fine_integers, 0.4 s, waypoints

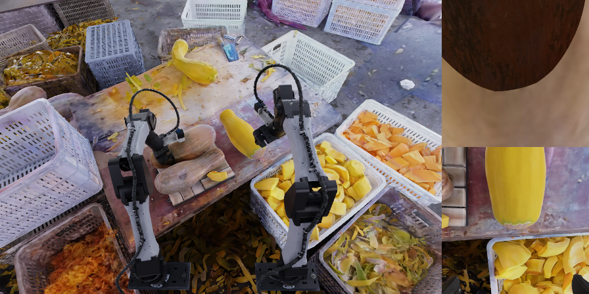R 438 -171 231, 31 17 -93, 52 -85 2, 91. L 450 227 83, 2 -35 -94, -89 -43 14, 92. Camera -80 -22 927, 56 3 -83, 1 -100 -3
43779,-17065,23100,-28990,-8277,-5445,9119,45034,22739,8340,24157,-14818,2920,9171

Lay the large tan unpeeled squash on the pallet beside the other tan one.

43769,-17076,23116,-29001,-8277,-5471,9108,45398,20547,8057,22508,-14381,4700,5538
